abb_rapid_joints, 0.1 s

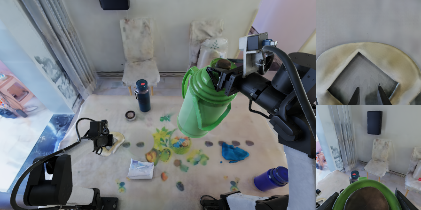R joints 14 78 125 -53 -14 -1, 304 -182 579, 88 48 -9, 48 -88 0, 73. L joints 3 86 38 -13 2 -2, 329 314 33, 49 0 -87, 7 -100 4, 22. Camera -63 -13 843, 63 3 -77, 2 -100 -2
T_ROB_R: MoveAbsJ [14.3,78.1,125.5,-52.9,-13.8,-1.2], vmax, fine, tool0;
T_ROB_R: g_MoveTo 72.7;
T_ROB_L: MoveAbsJ [3.1,86.0,38.1,-13.1,1.6,-1.9], vmax, fine, tool0;
T_ROB_L: g_MoveTo 22.0;

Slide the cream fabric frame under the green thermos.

T_ROB_R: MoveAbsJ [13.7,80.5,125.0,-53.4,-14.9,-1.7], vmax, fine, tool0;
T_ROB_R: g_MoveTo 31.8;
T_ROB_L: MoveAbsJ [2.0,87.8,36.8,-10.7,-3.4,-6.2], vmax, fine, tool0;
T_ROB_L: g_MoveTo 22.3;
